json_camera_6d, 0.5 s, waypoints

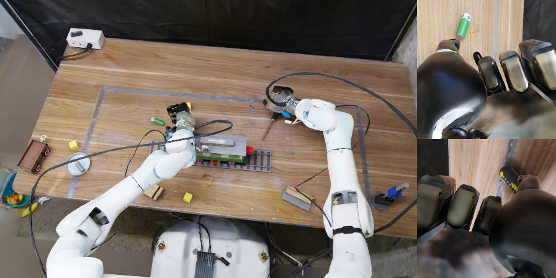R 273 -126 1268, 21 14 97, 76 59 -25, 41, tips 33 -132 245, 35 -185 246, 32 -137 144, 51 -142 133, 63 -144 118. L -142 -60 1236, -70 -1 72, 36 -87 34, 29, tips -42 146 235, -42 184 235, -17 148 143, 1 156 132, 19 161 122. Camera 1135, 0 -44 -90
{"right": {"position": [0.273, -0.126, 1.268], "rotation": [0.611, -0.792, -0.014, 0.765, 0.594, -0.249], "gripper": 0.041, "thumb": [0.033, -0.132, 0.245], "index": [0.035, -0.185, 0.246], "middle": [0.032, -0.137, 0.144], "ring": [0.051, -0.142, 0.133], "little": [0.063, -0.144, 0.118]}, "left": {"position": [-0.142, -0.060, 1.236], "rotation": [-0.619, -0.499, -0.606, 0.364, -0.867, 0.342], "gripper": 0.029, "thumb": [-0.042, 0.146, 0.235], "index": [-0.042, 0.184, 0.235], "middle": [-0.017, 0.148, 0.143], "ring": [0.001, 0.156, 0.132], "little": [0.019, 0.161, 0.122]}}

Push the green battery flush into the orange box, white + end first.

{"right": {"position": [0.273, -0.126, 1.268], "rotation": [0.611, -0.791, -0.015, 0.764, 0.595, -0.250], "gripper": 0.043, "thumb": [0.033, -0.133, 0.245], "index": [0.035, -0.185, 0.246], "middle": [0.032, -0.137, 0.144], "ring": [0.051, -0.142, 0.133], "little": [0.063, -0.144, 0.118]}, "left": {"position": [-0.141, -0.064, 1.236], "rotation": [-0.625, -0.490, -0.608, 0.363, -0.872, 0.330], "gripper": 0.032, "thumb": [-0.042, 0.147, 0.234], "index": [-0.042, 0.184, 0.235], "middle": [-0.017, 0.148, 0.143], "ring": [0.001, 0.156, 0.132], "little": [0.019, 0.161, 0.122]}}
